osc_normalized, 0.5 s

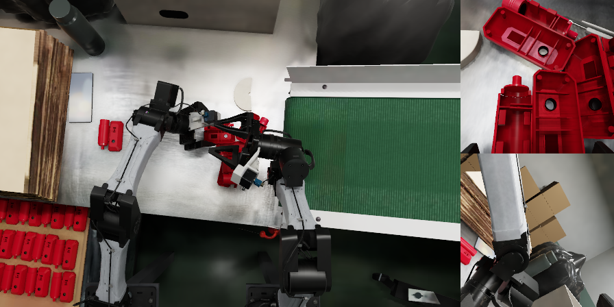R 422 -51 267, 14 98 12, 51 -17 84, 94. L 486 -21 32, -3 -74 -67, -100 -3 7, 85. Camera 286 -92 1083, 12 1 -99, 0 -100 -1

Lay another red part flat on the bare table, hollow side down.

[0.000, 0.000, 0.000, 0.000, 0.000, 0.000, -0.99, -0.006, -0.005, -0.002, 0.000, 0.000, 0.000, -0.77]
